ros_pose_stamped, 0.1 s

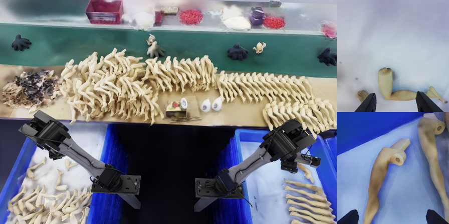R 135 -619 -37, -19 -59 -78, -91 40 -8, 80. L 163 556 -114, 5 9 -100, 40 -91 -6, 47. Camera -192 -5 951, 52 1 -85, 4 -100 1
right_pose: {position: {x: 0.1346, y: -0.6190, z: -0.0375}, orientation: {x: 0.505, y: -0.797, z: 0.212, w: 0.255}}
right_gripper: {position: 0.0798}
left_pose: {position: {x: 0.1632, y: 0.5558, z: -0.1136}, orientation: {x: -0.978, y: -0.203, z: -0.031, w: 0.037}}
left_gripper: {position: 0.0468}

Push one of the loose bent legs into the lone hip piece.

right_pose: {position: {x: 0.1362, y: -0.6271, z: -0.0330}, orientation: {x: 0.494, y: -0.796, z: 0.222, w: 0.270}}
right_gripper: {position: 0.0793}
left_pose: {position: {x: 0.1602, y: 0.5561, z: -0.1169}, orientation: {x: -0.979, y: -0.200, z: -0.022, w: 0.031}}
left_gripper: {position: 0.0459}
